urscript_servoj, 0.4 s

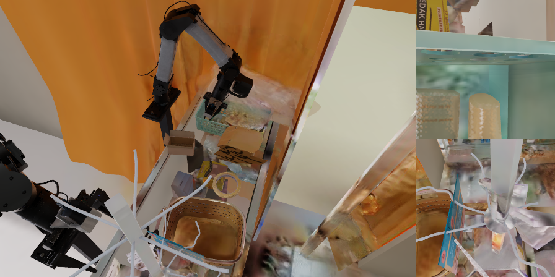R joints -17 52 65 -48 -16 -11, 278 -349 311, 83 3 -55, 3 -100 -1, 95. L joints 9 105 60 -64 21 99, 233 287 31, -24 -40 -88, -96 0 27, 20. Camera 519 -435 820, -24 60 -77, 93 37 0
servoj([-0.3035, 0.9024, 1.1260, -0.8346, -0.2786, -0.1841]) # right
rq_move(0) # right
servoj([0.1625, 1.8305, 1.0421, -1.1194, 0.3698, 1.7306]) # left
rq_move(202) # left

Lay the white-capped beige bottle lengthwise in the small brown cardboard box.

servoj([0.1581, 1.6061, 1.1859, -1.3388, 0.3802, 1.5905]) # left
rq_move(240) # left
